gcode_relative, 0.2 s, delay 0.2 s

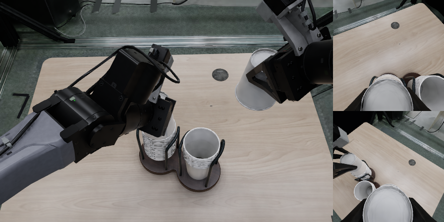R 351 -152 331, 56 47 -68, 64 -77 0, 59. L 362 32 210, 62 -31 -72, -44 -90 0, 51. Camera 5 -3 718, 56 3 -83, 1 -100 -3

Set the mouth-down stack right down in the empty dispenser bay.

T1 G91 G1 X0.0 Y0.0 Z0.0 A0.0 B0.0 C0.0 S57.7
T2 G91 G1 X0.0 Y0.0 Z-4.9 A0.0 B0.0 C0.0 S46.8
